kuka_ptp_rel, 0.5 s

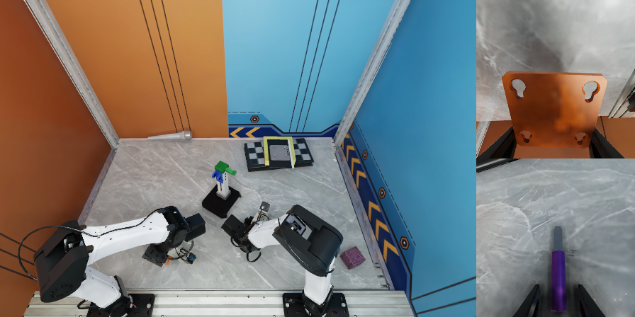R joints 51 104 41 -13 49 72, 284 -158 14, 69 -36 -63, -46 -89 1, 37. L joints -53 89 54 -75 -26 51, 162 210 89, 17 50 -85, -95 32 0, 70. Camera -126 -66 896, 64 0 -77, 0 -100 0

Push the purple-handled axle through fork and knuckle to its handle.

R: PTP_REL {A1 -0.30, A2 -0.11, A3 0.47, A4 -0.48, A5 -0.76, A6 -0.08}
R: GRIP(0.6)
L: PTP_REL {A1 0.00, A2 0.00, A3 0.00, A4 0.10, A5 0.00, A6 0.00}
L: GRIP(57.4)
